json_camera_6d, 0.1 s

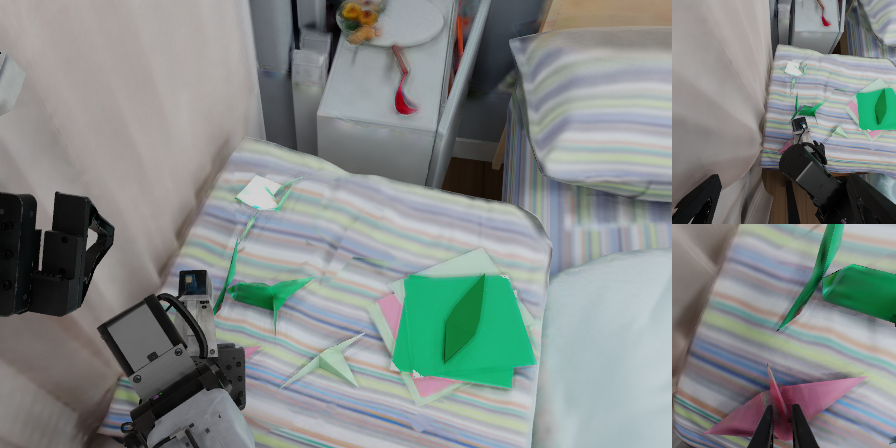R -156 167 689, -11 3 99, 99 -2 11, 15. L -204 2 390, 11 -9 99, 98 14 -10, 93. Camera 701, 0 -55 -83
{"right": {"position": [-0.156, 0.167, 0.689], "rotation": [-0.025, -0.999, 0.032, 0.994, -0.022, 0.111], "gripper": 0.015}, "left": {"position": [-0.204, 0.002, 0.390], "rotation": [0.135, -0.986, -0.101, 0.984, 0.145, -0.101], "gripper": 0.093}}

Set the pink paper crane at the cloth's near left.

{"right": {"position": [-0.159, 0.161, 0.700], "rotation": [0.003, -1.000, -0.025, 0.993, 0.000, 0.120], "gripper": 0.013}, "left": {"position": [-0.204, 0.002, 0.390], "rotation": [0.135, -0.986, -0.101, 0.984, 0.145, -0.100], "gripper": 0.095}}
